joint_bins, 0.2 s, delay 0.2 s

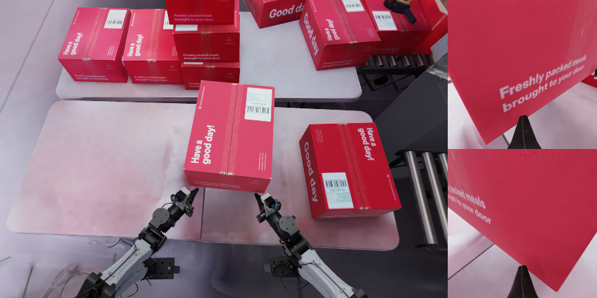R joints 33 42 13 19 1 0, 258 -143 205, 83 53 -16, 53 -84 0, 0. L joints -33 57 19 32 8 1, 277 100 226, 75 -66 -10, -66 -75 -1, 0. Camera -17 0 1248, 42 -1 -91, -1 -100 1

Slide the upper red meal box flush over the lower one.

126 129 129 129 132 127 0 128 129 128 129 128 128 0
